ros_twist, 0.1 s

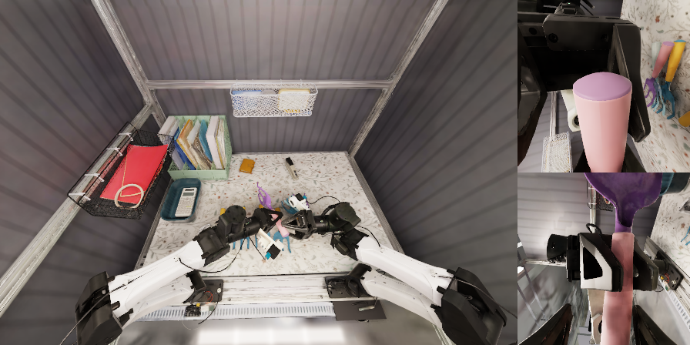R 151 -25 257, -7 100 5, 4 5 -100, 56. L 194 -11 243, 39 -89 -25, -6 24 -97, 21. Camera -50 59 796, 63 -1 -78, -2 -100 -1

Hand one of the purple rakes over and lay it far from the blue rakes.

right_twist: {linear: {x: 0.039, y: -0.095, z: 0.001}, angular: {x: 0.02, y: -0.02, z: -0.02}}
right_gripper: {position: 0.056}
left_twist: {linear: {x: -0.026, y: 0.037, z: 0.015}, angular: {x: -0.42, y: 0.91, z: 0.16}}
left_gripper: {position: 0.004}
